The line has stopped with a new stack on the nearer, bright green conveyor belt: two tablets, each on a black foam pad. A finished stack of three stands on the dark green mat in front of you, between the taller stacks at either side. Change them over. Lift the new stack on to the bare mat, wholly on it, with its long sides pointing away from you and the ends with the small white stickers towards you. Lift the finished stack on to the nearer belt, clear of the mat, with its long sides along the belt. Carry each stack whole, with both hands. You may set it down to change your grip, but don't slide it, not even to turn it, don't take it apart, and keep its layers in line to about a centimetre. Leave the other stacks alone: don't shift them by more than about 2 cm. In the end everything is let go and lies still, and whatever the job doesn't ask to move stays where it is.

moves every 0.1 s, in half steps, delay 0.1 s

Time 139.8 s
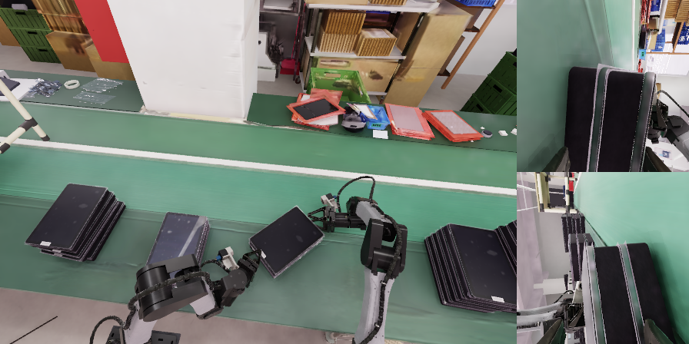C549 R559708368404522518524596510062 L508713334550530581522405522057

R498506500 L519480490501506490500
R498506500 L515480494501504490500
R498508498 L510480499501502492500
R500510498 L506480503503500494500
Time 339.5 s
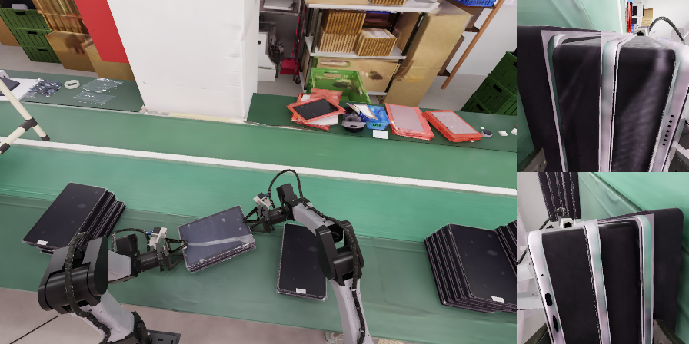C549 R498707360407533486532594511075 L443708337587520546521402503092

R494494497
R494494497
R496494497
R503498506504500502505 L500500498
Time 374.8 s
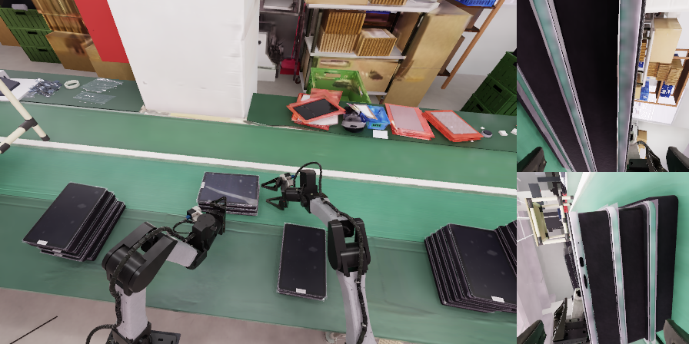C549 R515702395408528526527596492092 L474701379524526594510403524093

L506510517
L506508517
L504508516
L504506514
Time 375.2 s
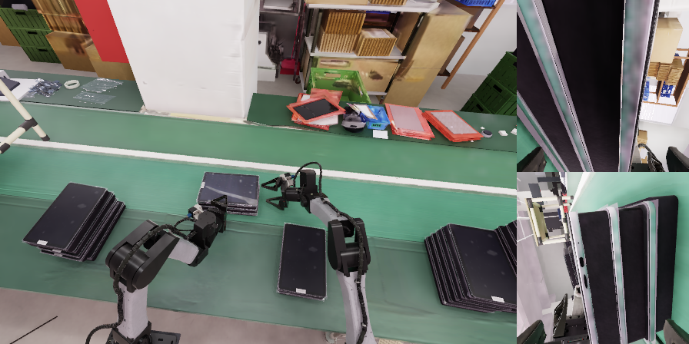C549 R515702395408528526527596492092 L475702381524526594510403524093

L501506510
L503504506
L502504502
L502502502
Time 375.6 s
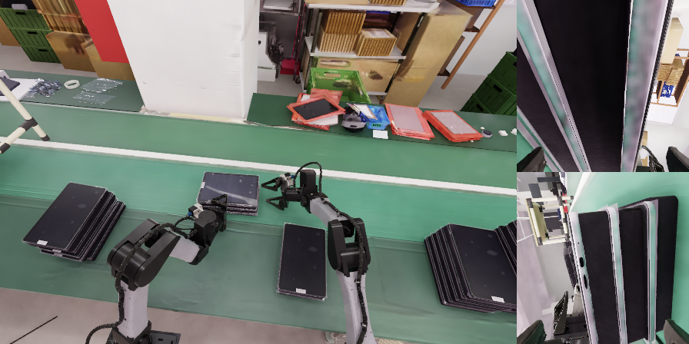C549 R515702395408528526527596492092 L475703382524526594510404524093

L502502502
L502502502
hold
hold
hold
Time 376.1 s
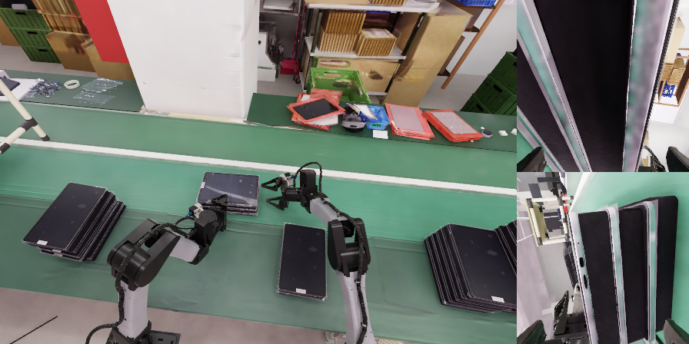C549 R515702395408528526527596492092 L475703383524527593511404525093

hold
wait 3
L501492508504500498500
L502484514506500497500
L496466521513496494500
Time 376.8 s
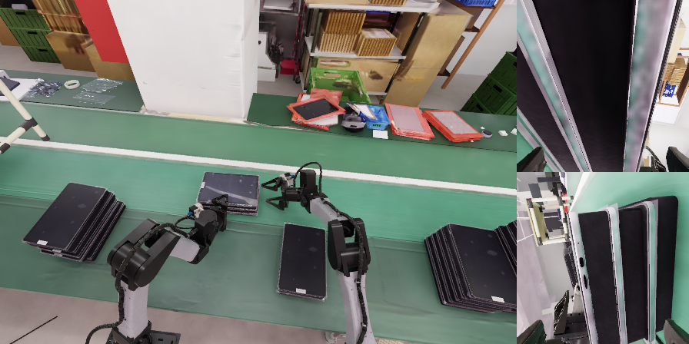C549 R515702395408528526527596492092 L475703383524527593511404525093

L493448529519494492500
L490434535525492491500
L489420542529490488500
L487416546531490488500
L488412548533490488500
L488412550533490488500
L488414550531490488500
L488414548531490488500
L487414544531490486500
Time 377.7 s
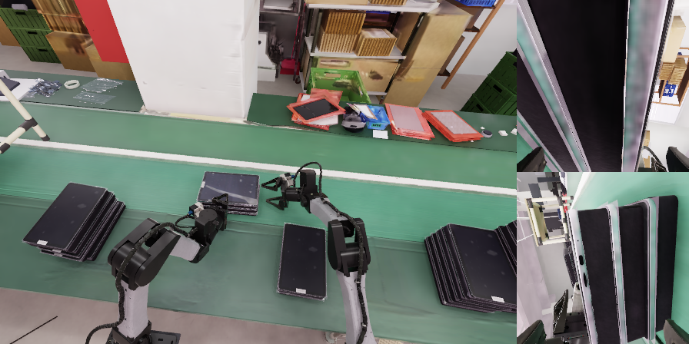C549 R515702395408528526527596492092 L476703383524527593512404525093

L500500500500500500500
L500500500
L498498500
L496498500
L495486509505498495500
L494476519509496491500
L491464525515494490500
L489450529519492490500
L488444534521492487500
L486436538523490487500
L487434540525490487500
L485432542525490487500
L485432544525490487500
L485434546525490487500
L485434546525490487500
L486436548523490489500
L500500500500500500500
L500500500
L498498500
hold
R506494499 L494496485
R510488497 L490494469502498498500
R515474494 L483484442
R523462491 L480464422503502496500
R521460491 L487446445509502493500
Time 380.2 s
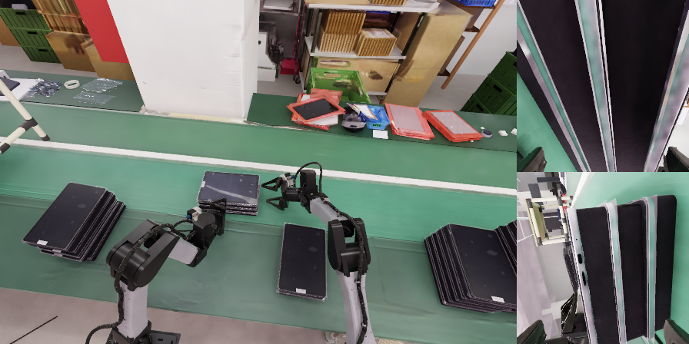C549 R516703395408529526528596491092 L472706377524532592515406530093

R523436487 L485422445511502491500
R522414483 L478420438509504491500
R524398479504496503500 L463410424503506494500
R523390477504496503500 L457400429501506494500
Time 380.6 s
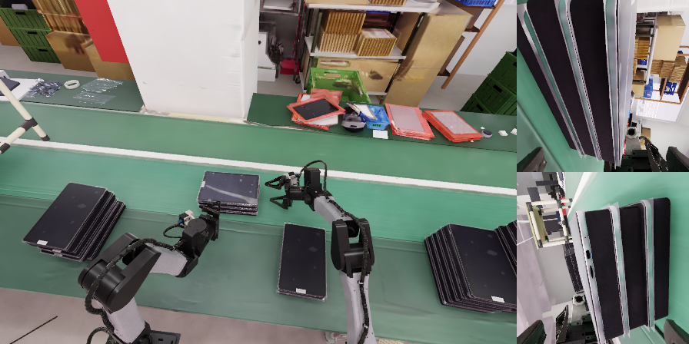C549 R519698394408530527528595490092 L469696369525527593512404525093

R522396479502496504500 L459410443498508496500
R516402480 L454432453492506501500
R510422479 L465472464487506506500
R505440477 L479492472485506506500
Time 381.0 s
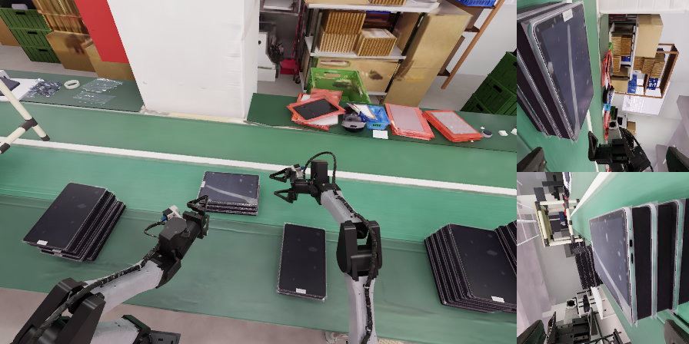C549 R522686394408529528528596492092 L462676362528520594508402519093

R504456479 L494502483489506505500
R504464483 L501500490492504503500
R502466486 L503494492
R503464488504496502500 L502488496
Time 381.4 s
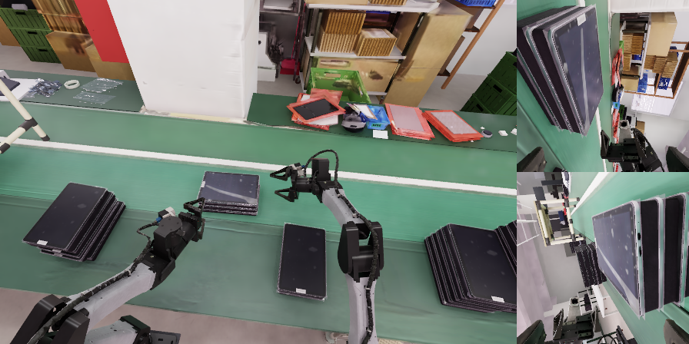C549 R523684393408530527528595490092 L460677360529528592511404526093

R503464488504496503500 L502482496
R503462488504496503500 L502478498506502497500
R503466490504496503500 L502478498506502497500
R501476492 L502486500
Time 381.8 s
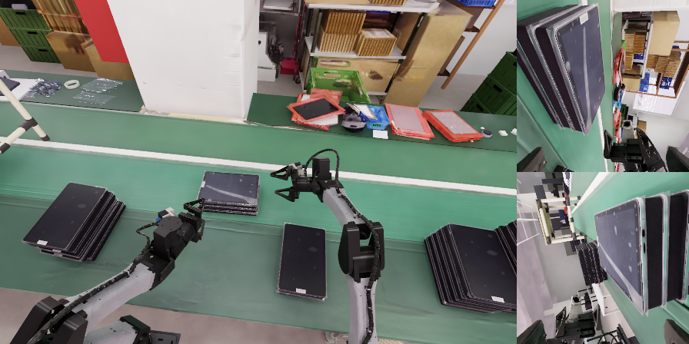C549 R523682392408529526528596491092 L460677359530528591511404526093

R502490496 L500494500
hold
R500506500
R500506502
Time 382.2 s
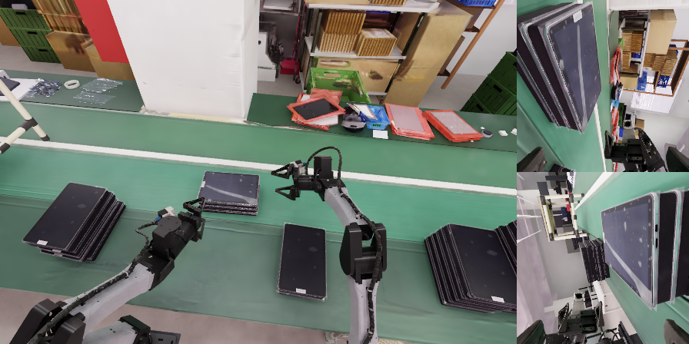C549 R523679391407528525527596493092 L460675359530527591511404525093

R500506502
R500506502
R500504502
R500504502
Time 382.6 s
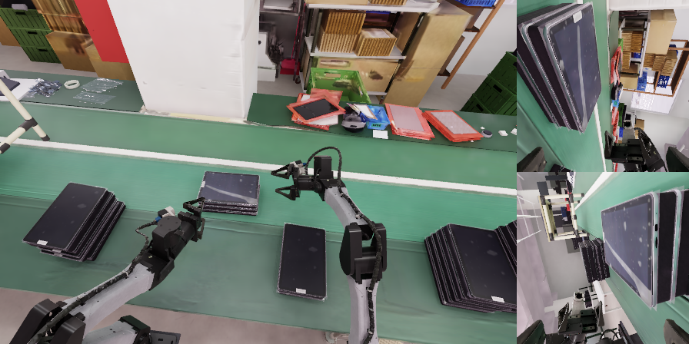C549 R523679391407528525527596493092 L460675359530527591511404525093

R500504502
R500506502
R500506502
R500506502
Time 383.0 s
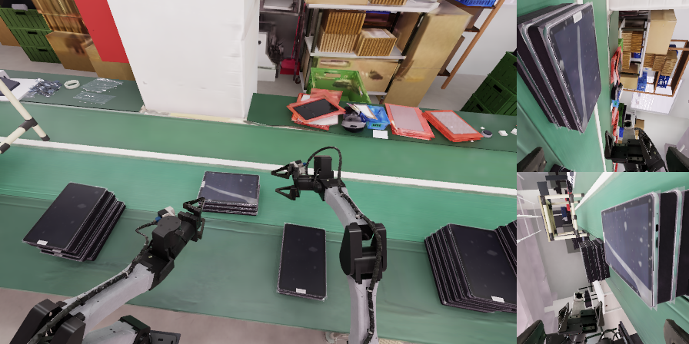C549 R523679391407528525527596493092 L460675359530527591511404525093

R500506502
R500506502
R500506502
R500506502
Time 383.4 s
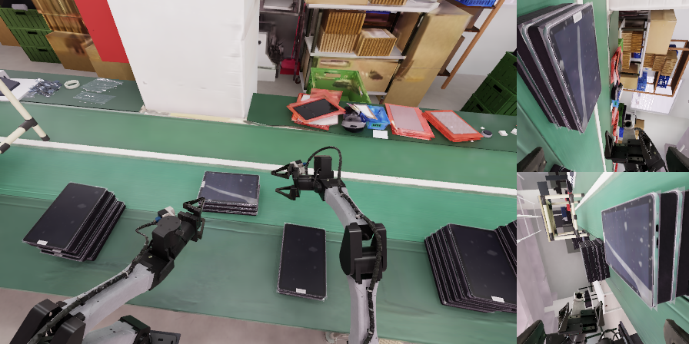C549 R523679391407528525527596493092 L460675359530527591511404525093

R500506502
R500506500
R500508500
R500508500
R500508500
R500506500
R500506500
R500506500
R500506500
R500506500
R500506500
R500506500
R500506500
R500506500
done
